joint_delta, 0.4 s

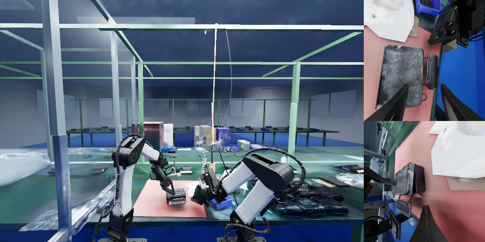R joints 32 65 12 14 -17 50, 216 -67 54, 47 64 -61, 3 -70 -71, 0. L joints -21 97 61 -53 41 51, 231 56 89, -22 -61 -76, -90 -17 40, 60. Camera -417 4 562, 100 -1 -6, -1 -100 0

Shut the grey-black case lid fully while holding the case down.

R661255596152965422500 L487472440577494484499
